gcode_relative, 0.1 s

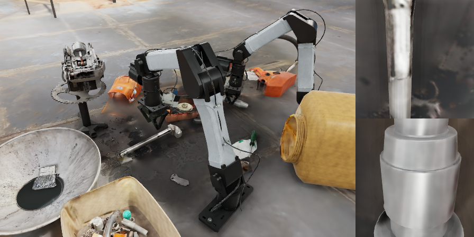R 299 -198 25, 3 2 -100, 31 -95 -1, 31. L 371 234 95, -2 0 -100, -99 16 2, 56. Camera -230 772 681, 55 -61 -58, -74 -67 1

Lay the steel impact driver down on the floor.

T1 G91 G1 X1.8 Y0.7 Z-3.8 A-0.1 B0.7 C-0.1 S0.0
